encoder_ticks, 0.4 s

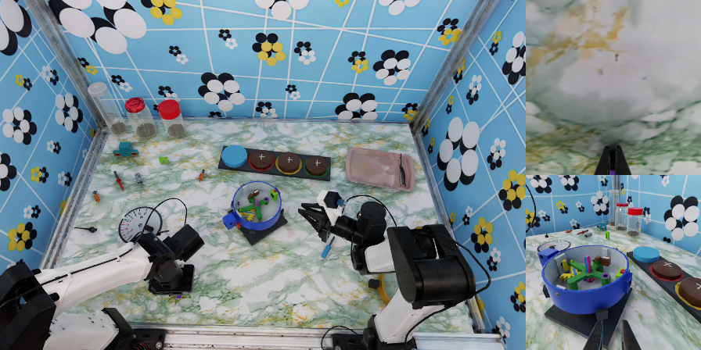R joints 5 98 21 66 -54 -10, 324 -140 111, 50 86 -13, 87 -50 0, 15. L joints -41 75 34 -49 0 -42, 135 188 15, -1 -1 -100, 2 -100 1, 5. Camera -93 -31 884, 56 1 -83, 2 -100 1
2109,3168,2282,2796,1428,1933,15,1586,2900,2439,1495,2051,1571,5

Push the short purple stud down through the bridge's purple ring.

2152,3033,2299,2591,1492,1863,14,1586,2876,2482,1426,2059,1566,0
